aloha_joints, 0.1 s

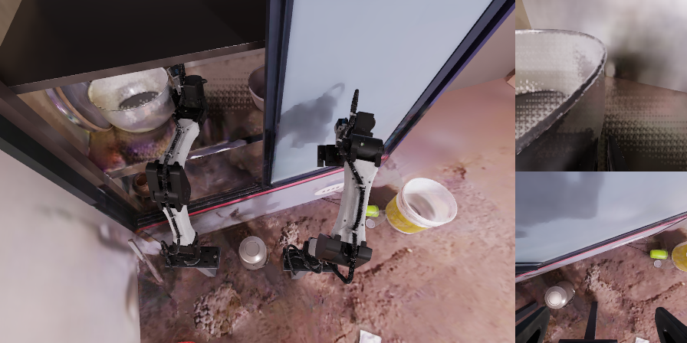R joints -13 76 99 -84 -6 -11, 272 -275 760, 49 -2 -87, -1 -100 1, 94. L joints -5 108 103 -7 -48 -9, 544 308 811, 72 68 -15, 69 -73 -2, 9. Camera -173 -33 1393, 52 2 -85, 3 -100 0
[-0.079, 1.886, 1.797, -0.131, -0.831, -0.151, 0.10, -0.221, 1.325, 1.725, -1.464, -0.098, -0.197, 1.00]

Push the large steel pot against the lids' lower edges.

[-0.155, 1.855, 1.743, -0.153, -0.900, -0.182, 0.10, -0.221, 1.325, 1.725, -1.464, -0.098, -0.197, 1.00]
